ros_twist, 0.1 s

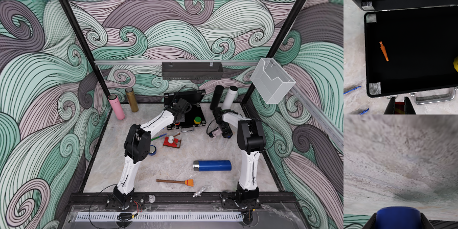R 398 -339 35, 0 -50 -87, 99 10 -5, 46. L 470 26 139, 59 -2 -80, 2 -100 4, 11. Camera -131 56 876, 65 0 -76, 0 -100 -1

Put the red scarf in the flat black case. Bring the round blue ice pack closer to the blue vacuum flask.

right_twist: {linear: {x: -0.027, y: 0.137, z: -0.003}, angular: {x: 0.03, y: 0.00, z: 0.32}}
right_gripper: {position: 0.036}
left_twist: {linear: {x: 0.110, y: -0.056, z: -0.047}, angular: {x: 0.00, y: -0.26, z: -0.32}}
left_gripper: {position: 0.000}
